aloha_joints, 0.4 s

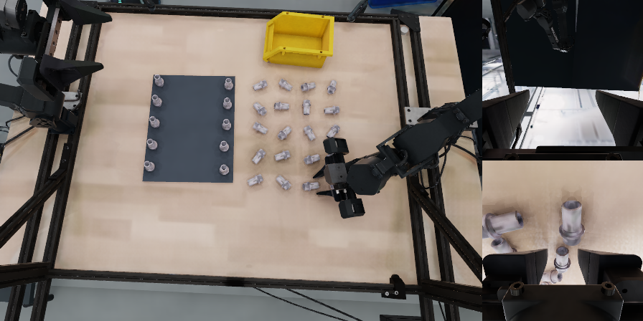R joints 36 80 24 -1 14 20, -133 -199 16, -11 56 -82, -98 -20 -1, 36. L joints 0 25 44 -21 0 1, 0 223 362, 0 -100 -4, 100 0 1, 80. Camera -296 -3 768, 28 0 -96, 4 -100 1
[-0.001, 0.444, 0.761, -0.358, -0.007, 0.013, 1.00, 0.621, 1.399, 0.423, -0.015, 0.242, 0.341, 0.45]

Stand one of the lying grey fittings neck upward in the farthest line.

[-0.001, 0.444, 0.761, -0.358, -0.007, 0.013, 1.00, 0.627, 1.431, 0.416, 0.021, 0.243, 0.346, 0.44]
